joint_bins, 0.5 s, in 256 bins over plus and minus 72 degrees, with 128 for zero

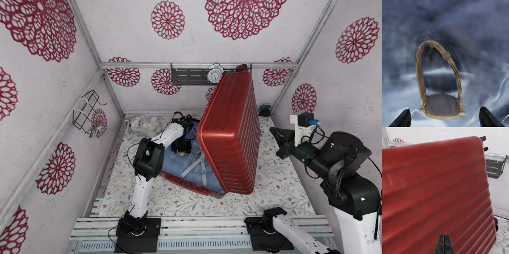R joints 10 49 88 -50 -15 -2, 207 -216 479, 88 44 -18, 44 -90 0, 0. L joints -27 127 105 -70 0 -20, 370 112 66, -3 1 -100, -14 -99 -1, 70. Camera -128 71 891, 65 -2 -76, -1 -100 1

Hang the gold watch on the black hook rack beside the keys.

128 128 128 128 128 128 0 128 129 125 131 128 128 192
